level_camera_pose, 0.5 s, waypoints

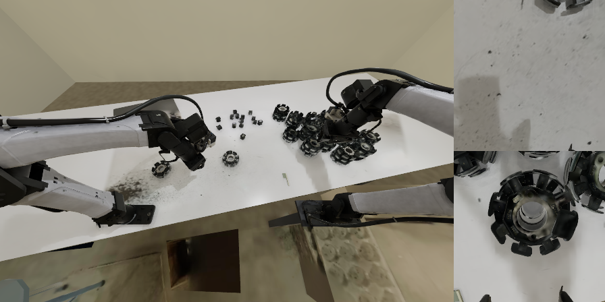R 412 432 329, 1 99 14, 99 1 -14, 43. L -124 465 246, 16 98 14, 67 0 -74, 46. Camera 573, -1 84 54, 100 1 0
R603608332501599514599501486043 L469616312516598514567500426046

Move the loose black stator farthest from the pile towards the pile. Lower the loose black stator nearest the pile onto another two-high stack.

R562611333493599514589500546042 L428619305514597519579500439047
